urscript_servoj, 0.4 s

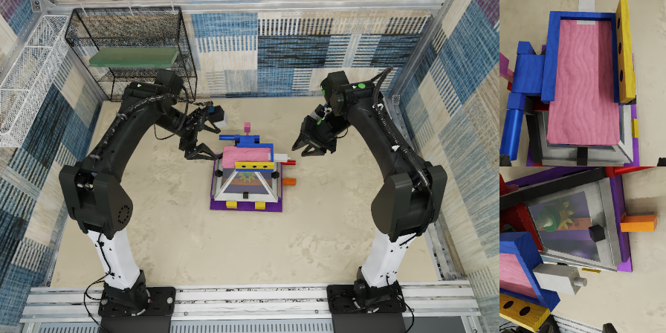R joints 12 107 104 -78 -30 31, 359 -143 207, 2 51 -86, -28 -82 -49, 30. L joints -15 112 110 -75 42 72, 370 92 230, -2 -69 -72, -100 2 1, 86. Camera -102 -11 898, 51 1 -86, -1 -100 -2
servoj([0.2112, 1.8737, 1.8199, -1.3530, -0.5172, 0.5349]) # right
rq_move(173) # right
servoj([-0.2565, 1.9485, 1.9142, -1.3074, 0.7387, 1.2544]) # left
rq_move(19) # left

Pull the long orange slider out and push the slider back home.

servoj([0.2054, 1.8872, 1.8568, -1.3918, -0.4540, 0.9375]) # right
rq_move(174) # right
rq_move(18) # left
